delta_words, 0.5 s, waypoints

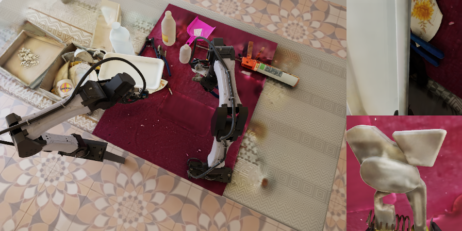R 172 867 402, -1 100 -1, 64 1 77, 48. L -197 803 373, 11 77 63, -12 64 -76, 5. Camera 1015, 0 96 28, 100 0 0

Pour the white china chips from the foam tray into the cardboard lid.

R right 0 tipaway 0 close 43 L right 97 down 82 near 82 tipaway 2 cw 14 tipleft 1 close 2
